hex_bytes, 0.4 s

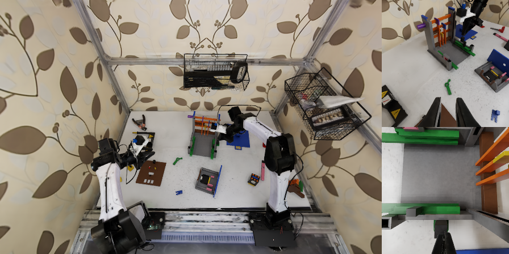R 170 795 553, -49 86 11, 18 -2 98, 0. L -192 647 376, 71 43 56, 62 0 -79, 19. Camera 889, -1 78 63, 100 1 0

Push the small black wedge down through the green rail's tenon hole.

80F7FF805800800800FFF800800800800800800C7F
